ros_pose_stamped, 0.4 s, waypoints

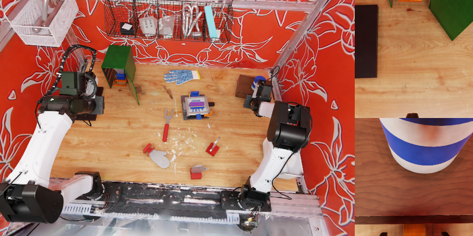R 500 -397 30, 69 -15 -71, -21 -98 0, 45. L 295 310 217, 58 1 -82, 2 -100 0, 0. Camera -118 -13 857, 50 1 -86, 6 -100 2
right_pose: {position: {x: 0.4996, y: -0.3965, z: 0.0296}, orientation: {x: 0.919, y: -0.098, z: 0.379, w: 0.042}}
right_gripper: {position: 0.0445}
left_pose: {position: {x: 0.2948, y: 0.3101, z: 0.2165}, orientation: {x: -0.953, y: -0.009, z: -0.302, w: 0.002}}
left_gripper: {position: 0.0000}

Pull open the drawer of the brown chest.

right_pose: {position: {x: 0.5032, y: -0.3970, z: 0.0308}, orientation: {x: 0.918, y: -0.096, z: 0.381, w: 0.044}}
right_gripper: {position: 0.0325}
left_pose: {position: {x: 0.2951, y: 0.3099, z: 0.2165}, orientation: {x: -0.953, y: -0.009, z: -0.302, w: 0.003}}
